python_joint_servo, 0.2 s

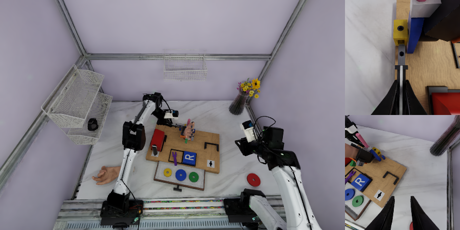R joints -8 48 51 -50 -19 -19, 253 -283 219, 68 22 -70, 31 -95 0, 30. L joints -16 150 143 -80 38 86, 462 62 78, -13 -61 -78, -97 23 -1, 16. Camera -119 71 883, 63 -2 -77, -2 -100 1
right.servo_j([-0.145, 0.841, 0.894, -0.866, -0.327, -0.325])
right.gripper.move(0.030)
left.servo_j([-0.275, 2.617, 2.504, -1.400, 0.664, 1.501])
left.gripper.move(0.016)

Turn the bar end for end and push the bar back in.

left.servo_j([-0.274, 2.595, 2.485, -1.388, 0.660, 1.482])
left.gripper.move(0.000)
